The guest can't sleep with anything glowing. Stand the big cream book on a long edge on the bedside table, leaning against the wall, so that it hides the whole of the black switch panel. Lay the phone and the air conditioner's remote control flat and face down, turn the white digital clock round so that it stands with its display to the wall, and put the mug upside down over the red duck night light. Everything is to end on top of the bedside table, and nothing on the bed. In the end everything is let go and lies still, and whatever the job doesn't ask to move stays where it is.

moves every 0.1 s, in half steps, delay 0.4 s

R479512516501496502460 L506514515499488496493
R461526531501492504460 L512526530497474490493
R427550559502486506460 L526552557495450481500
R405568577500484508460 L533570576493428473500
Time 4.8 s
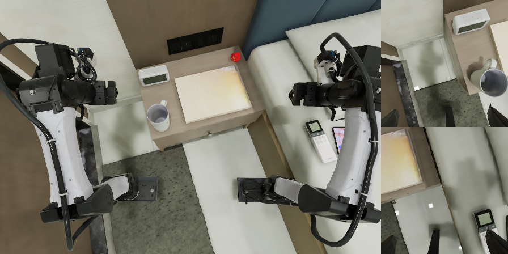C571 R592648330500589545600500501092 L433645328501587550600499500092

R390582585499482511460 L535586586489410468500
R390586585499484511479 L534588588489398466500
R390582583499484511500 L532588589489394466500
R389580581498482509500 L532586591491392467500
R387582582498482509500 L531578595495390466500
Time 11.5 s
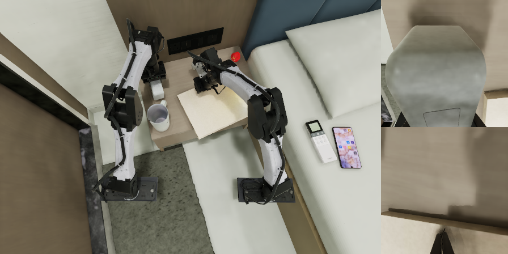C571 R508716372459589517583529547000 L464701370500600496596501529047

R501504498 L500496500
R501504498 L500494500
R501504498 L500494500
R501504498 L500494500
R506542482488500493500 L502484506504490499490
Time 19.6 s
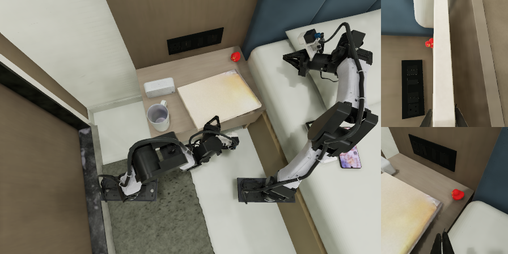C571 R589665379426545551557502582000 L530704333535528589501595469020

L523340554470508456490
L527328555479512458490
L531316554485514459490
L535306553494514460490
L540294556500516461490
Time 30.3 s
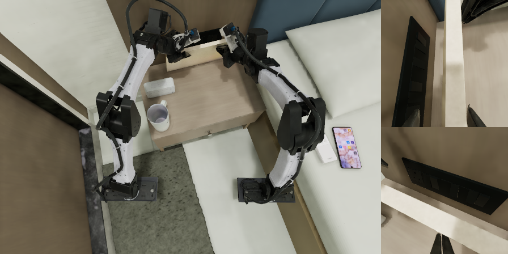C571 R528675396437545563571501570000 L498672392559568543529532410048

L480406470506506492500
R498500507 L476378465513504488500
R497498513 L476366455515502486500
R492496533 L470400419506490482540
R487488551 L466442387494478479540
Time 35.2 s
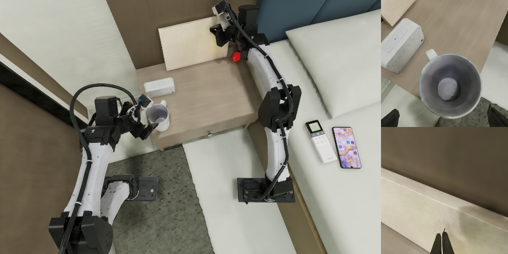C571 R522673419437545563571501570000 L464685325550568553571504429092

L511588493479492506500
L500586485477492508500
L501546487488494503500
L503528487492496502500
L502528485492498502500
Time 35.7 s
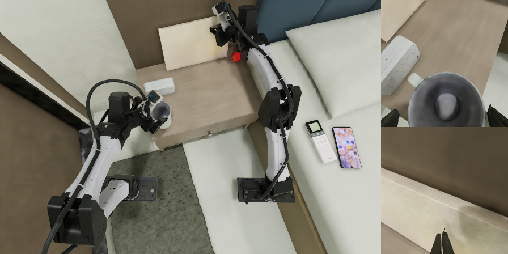C571 R522673419437545563571501570000 L471690332553566554569503428092

L500526485492498502500
L500526484494498500460
L500526484494498500460
L498524486494498502460
L498524486492498502460
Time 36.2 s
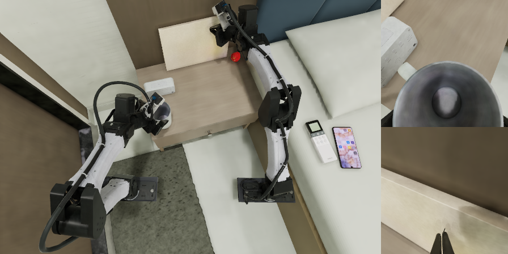C571 R522673419437545563571501570000 L471695332550569552571502430092

L498522486492500502460
L500522484492500500490
L500522485492500500490
R503500487 L500506484492500502490
R507500473 L498490484492500502490
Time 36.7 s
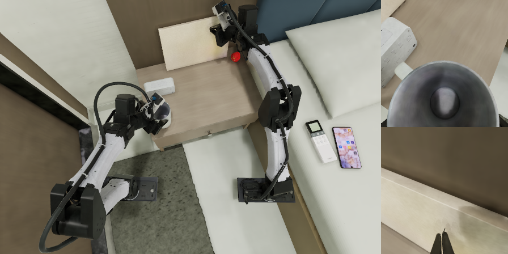C571 R522673419437545563571501570000 L471695332550569553571502430084

R517500438 L501460487499502502490
R527476406501500502500 L505432495504504501490
R522440389484504510540 L525422510535522505490
R513426385463508516540 L545416523566538507490
R503432385440512524540 L562412529591554509490
R499448386429514529540 L566424516596562512490
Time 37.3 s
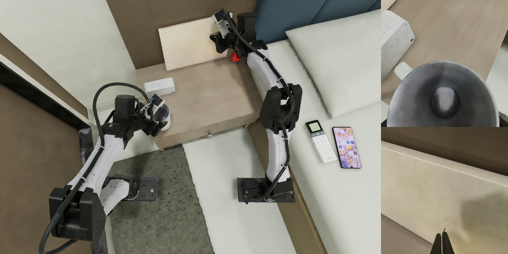C571 R523681414437549561571503570000 L471695329548572549572499430084

R494450390424516533540 L568438507595566516490
R487434396424518535523 L573438501596570518490
R485416398427520538508 L577434500600572519490
R483410399429520537500 L578438498599572521490
R482416395427520538500 L577444494597572522490
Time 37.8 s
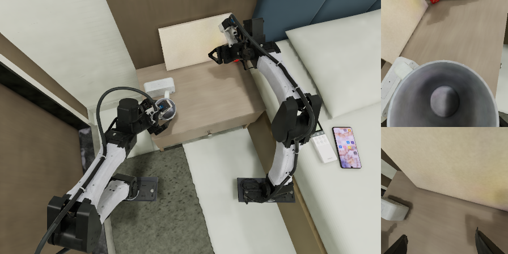C571 R526678388438568539575539553084 L479688333558550564551538423084

R482420395425520538500 L577446492599574521490
R483424397427518538500 L576442490603574520490
R486424400429518537500 L577442486603574522490
R490428424447516533500 L574436489600570519490
R495436441462512527500 L569420496603566514490
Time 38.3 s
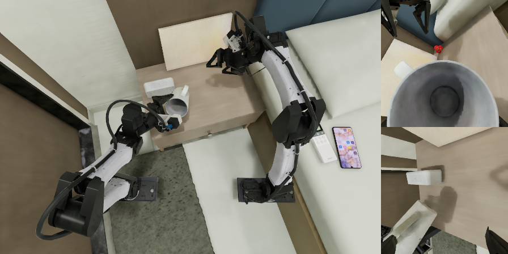C571 R524672366430571506571570507091 L491682336578521558517583447084

R498454461478508518500 L553420498589552507490
R500468475489504513500 L538430496571542504490
R503476481496504509500 L525440493550528501490
R504478482498502507500 L518442497539520498490
R506478484500502506500 L513444501532514498490
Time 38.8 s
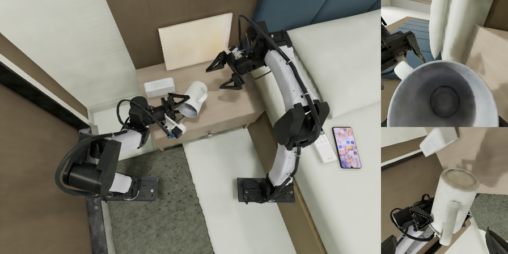C571 R522665353420559489560576473091 L503680336594510533494599489084

R505476486502500508500 L511444503528512497490
R505480488502500506500 L512444505526510495490
R502486493 L510444508526510495490
R501496496 L508452506522508496490
L504468501514506496490
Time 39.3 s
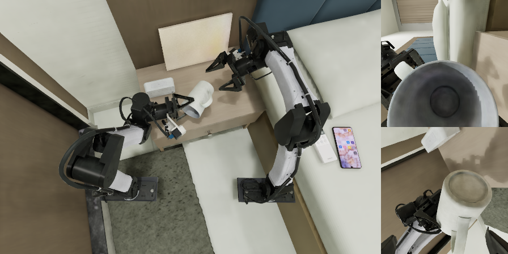C571 R522664351418557488557576470091 L504680334596509525491600501084

L501480498508502498490
L499488498
L500490500
L501490502
L501494502
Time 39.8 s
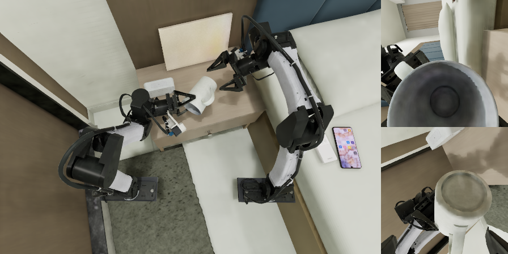C571 R522662351417555489556577470091 L506674335598505522493599510084

L499496502
hold
hold
hold
hold
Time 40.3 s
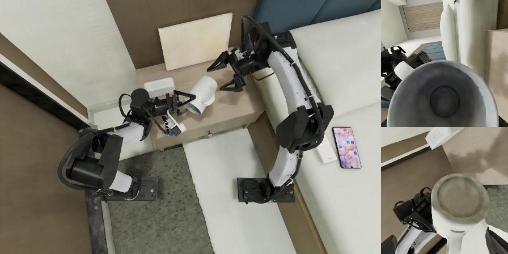C571 R522662351417555489556578471091 L506673335598504521493599512084

hold
R500506500
R498510499
R493516498498500501500
R491518498499500502500
R489518497497500505500
R486516493495500505500
R483516492495500505500
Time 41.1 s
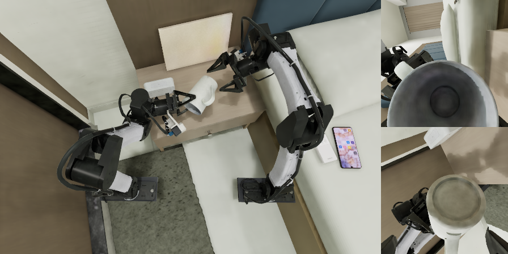C571 R522664350418555488556577470091 L506673335598504521494599512084

R481514493495500505500
R483510492495500505500
R485506491495500503500
R485500491
R486496493
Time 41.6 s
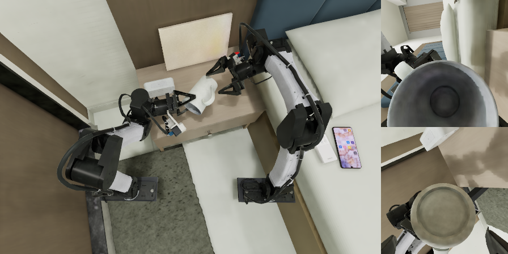C571 R522669350417554488555578469091 L506673335598504521493599512084

R486494493
R486494493
R486494493
R490494494
R495496497
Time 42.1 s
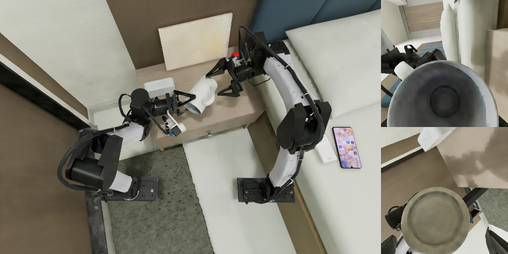C571 R522670350416553487554578467091 L506673335598504521493599512084

hold
hold
hold
R497504503502504499500
R493506504502506499500
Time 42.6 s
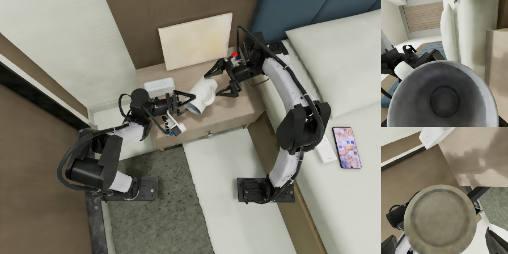C571 R520670349416552487553578467091 L506673335598504521493599512084

R485512500499506498500
R481516497497506497500
R484516496495504497500
R489518497495504495500
R492516500497504495500
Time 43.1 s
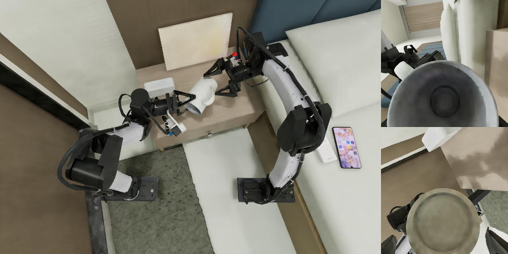C571 R519670350415552489552579469091 L506673335598504521493599512084

R491516498497502495500
R489516499498502494500
R492516502
R492516502498502494500
R499514502498504494500
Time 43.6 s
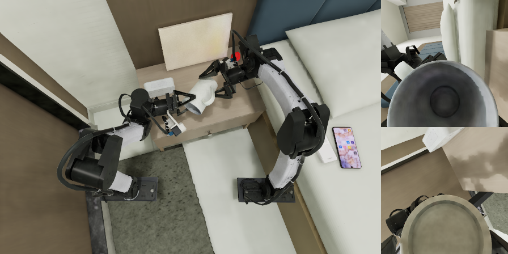C571 R515672350414551490551580467091 L506673335598504521493599512084

R501514504500504494500
R505512503498502494500
R505510503500502494500
R505508503501502496460
R505508503501502496460
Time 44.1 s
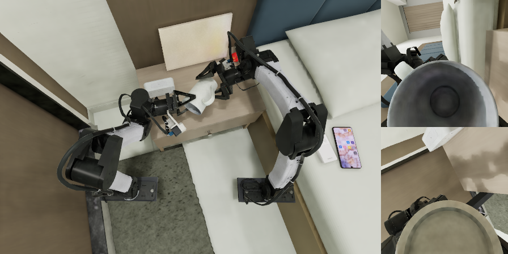C571 R513673349414550490551579467091 L506673335598504521493599512084

R502502501501500498460
R502502501501500498460
R502502501501500498460
hold
hold
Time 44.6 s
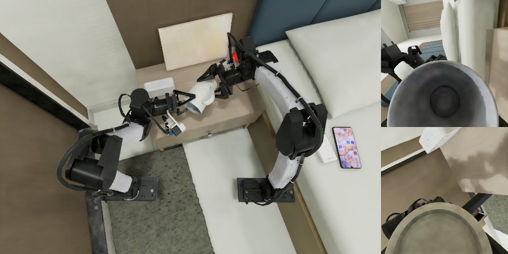C571 R513674349415552490552579466076 L506672335597504522493599512084

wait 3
R499494502502500501490 L502510499496502501514
R499488502 L499516498492502502509
R496484501503498503490 L484520494490502503508
R492474500503498512490 L466522490488500501500
R497470503505498511490 L435514480492502500500
R503470503503498512490 L409510470494502500500
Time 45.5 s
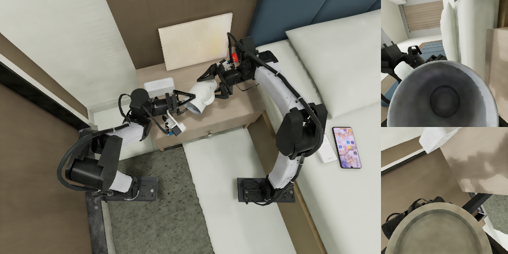C571 R513674349416553490553578466076 L506672335597504522493599512088

R515470509505498511490 L415510469482500494500
R522464513505496511490 L434516470468498488500
R541464553525500500490 L460520484442490478500
R549468592544502486490 L476524496422482471500
R559484621557502472490 L484524508408474464500
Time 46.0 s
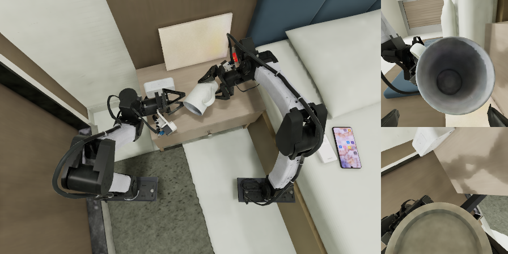C571 R515677348418557490556575465076 L493670335597502526494599513092

R565502628560504461490 L480520520403468462500
R570512630560504455490 L480514526402464460500
R575514633561506451490 L479512528406462459500
R576508639565506450490 L481518528406462459500
R580502638565506450490 L481522528406462459500
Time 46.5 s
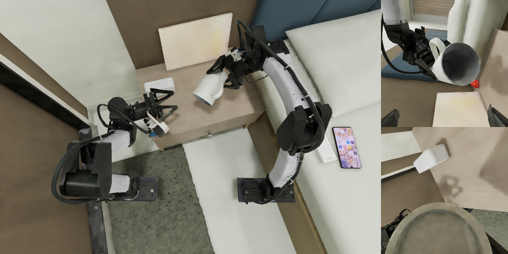C571 R524673360427568504566572480076 L488668334595497532508599487092

R582498638565508450490 L481524528406460459500
R584496637565508448490 L481520528409460460500
R583496635563508448490 L479514530415460460500
R584502629560508447490 L479502537419458461500
R577506610551508451490 L479498537424460462500
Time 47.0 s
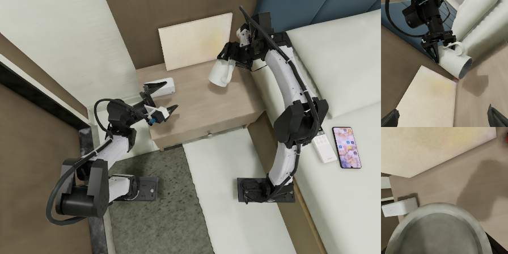C571 R539676387457580541589545505076 L485667339584501555539569439092

R571516589540508456490 L480498534428460463500
R556524562525508469490 L484500527442468470500
R543524546517506477490 L489502520456474476500
R528518528509504487490 L491506515473482484500
R520508520507502494490 L496508509483490492500
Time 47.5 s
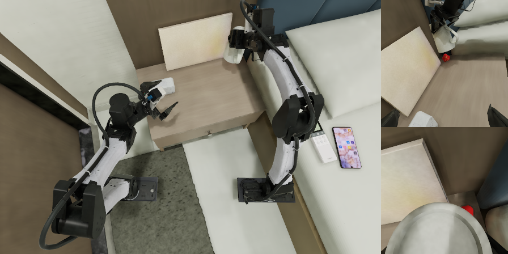C571 R551673410480566572598514514076 L483668343573517567562525426092

R515504517506502498490 L497510505491494496500
R512502515 L499510504493496498500
R512504515 L501512502494498500500
R512504515 L501512502494498500500
R511506511 L501510502
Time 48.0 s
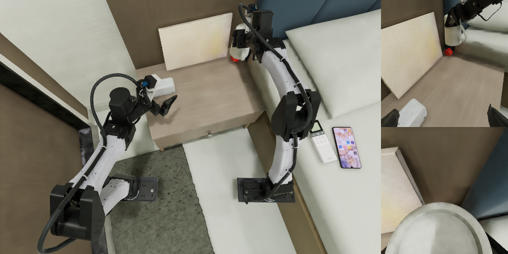C571 R556676415489563577599500514076 L481667345566523571573502432092

R506508507 L501510502
R499502504 L501508502
R496498501 L501506502
R496496501 L501506502
R496496501 L501504502
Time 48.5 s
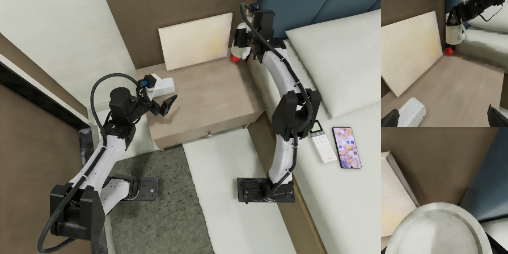C571 R558676417490561579599500513076 L481667345566523572574500432092

R496498501
R496498501
hold
hold
hold
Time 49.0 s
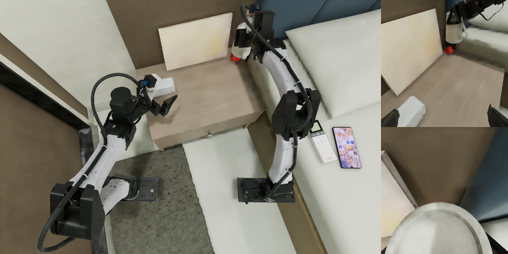C571 R558677417490561579599500512076 L481668346566524572574499433092

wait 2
R498496501
R498496501
R498496501
R498496501
R500496500
R500496500
R499502502
R498508507
R499522511
R498534515501500502490
R498540515
R497544511
R497552505498500501490
R498558501
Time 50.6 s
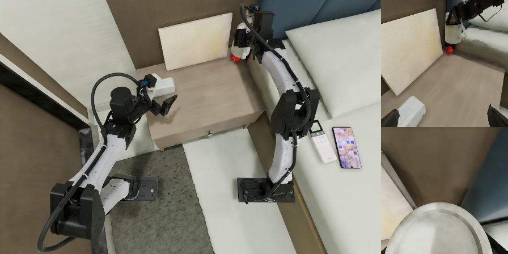C571 R558678419490560580599500512076 L481668346566524571574499433092

R500568494494500502490
R501572489492500500490
R501568487492500500490
R501562487492500500490
R501548489494500502490
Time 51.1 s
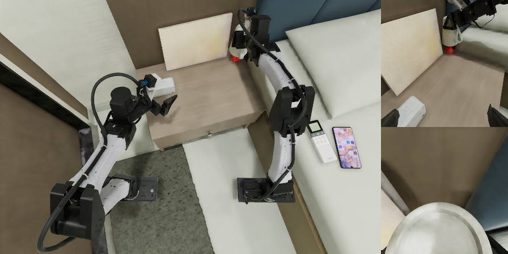C571 R557684422490556582599500512076 L481668346566524571574499433092

R501542489
R501538489
R499540488494498500490
R499540488494498500490
R499540490494498500490
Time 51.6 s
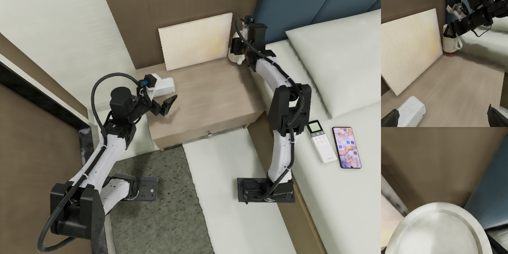C571 R557692422490557582599501512076 L481668346566524571574499433092

R499542490494498500490
R499536490494498500490
R499530488494498500490
R499524490494498500490
R499520490
